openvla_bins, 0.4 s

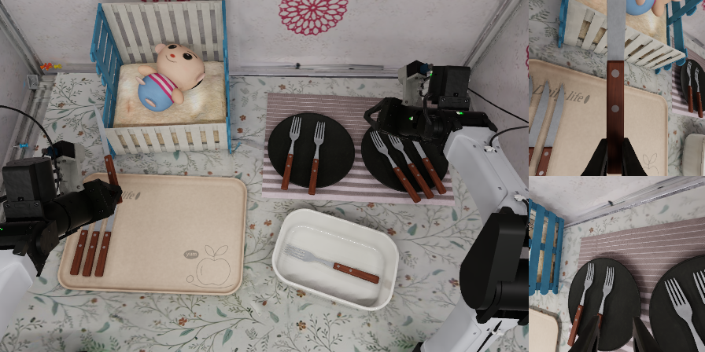R 236 -126 859, -43 -21 88, 87 19 46, 32. L -287 31 770, 29 -24 92, 89 -29 -36, 14. Camera 858, 3 -45 -89

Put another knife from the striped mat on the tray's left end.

163 138 137 112 153 101 92 100 148 125 107 103 149 0
